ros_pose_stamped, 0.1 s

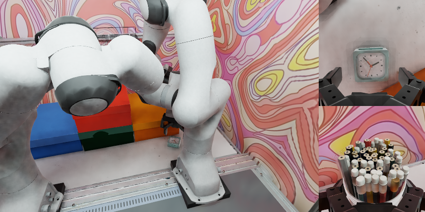R 415 -416 175, -31 -83 -47, -94 35 0, 73. L 188 -282 58, -2 2 -100, 52 86 1, 85. Camera -460 -37 644, 83 -21 -52, -25 -97 0
right_pose: {position: {x: 0.4152, y: -0.4159, z: 0.1754}, orientation: {x: 0.490, y: -0.703, z: 0.295, w: 0.424}}
right_gripper: {position: 0.0730}
left_pose: {position: {x: 0.1878, y: -0.2819, z: 0.0577}, orientation: {x: -0.269, y: -0.963, z: -0.007, w: 0.013}}
left_gripper: {position: 0.0850}

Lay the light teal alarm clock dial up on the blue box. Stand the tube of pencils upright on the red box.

right_pose: {position: {x: 0.4153, y: -0.4160, z: 0.1755}, orientation: {x: 0.490, y: -0.702, z: 0.295, w: 0.424}}
left_pose: {position: {x: 0.1870, y: -0.2808, z: 0.0462}, orientation: {x: -0.269, y: -0.963, z: -0.007, w: 0.014}}
